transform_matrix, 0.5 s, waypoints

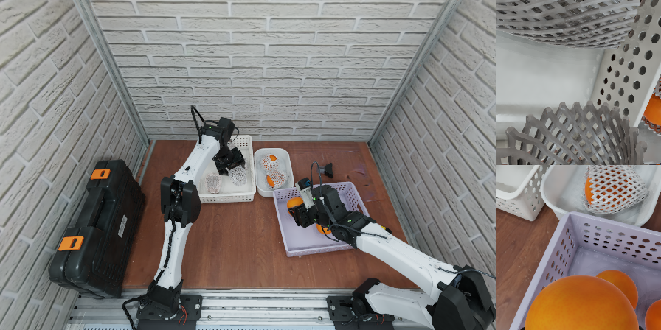R 286 -122 148, 62 37 -69, 46 -89 -6, 59. L 467 110 129, 12 -32 -94, 30 -89 34, 66. Camera -130 58 897, 63 0 -78, 1 -100 0
right matrix: 0.635 0.461 0.620 0.286 0.284 -0.885 0.368 -0.122 0.718 -0.058 -0.693 0.148; gripper: 0.059
left matrix: 0.948 0.298 0.115 0.467 0.319 -0.892 -0.318 0.110 0.008 0.339 -0.941 0.129; gripper: 0.066

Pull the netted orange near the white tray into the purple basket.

right matrix: 0.672 0.538 0.508 0.264 0.397 -0.841 0.367 -0.139 0.625 -0.045 -0.779 0.152; gripper: 0.052
left matrix: 0.948 0.297 0.113 0.466 0.318 -0.893 -0.319 0.109 0.006 0.339 -0.941 0.128; gripper: 0.056
